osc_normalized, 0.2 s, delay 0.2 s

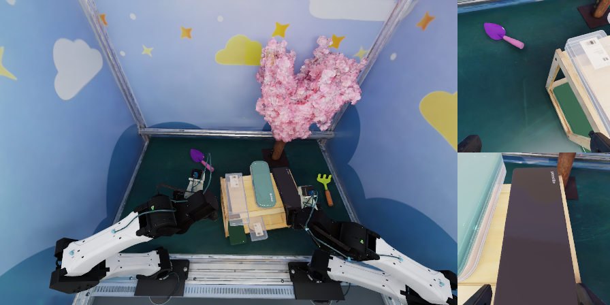R 176 -200 247, 81 14 -57, 16 -99 -1, 74. L 177 150 302, 73 -12 -68, -17 -98 -1, 91. Camera -123 57 899, 64 -1 -77, 1 -100 2

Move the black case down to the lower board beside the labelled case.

[-0.001, -0.005, -0.007, -0.009, 0.003, 0.002, -0.18, 0.000, 0.000, 0.000, 0.000, 0.000, 0.000, -0.99]
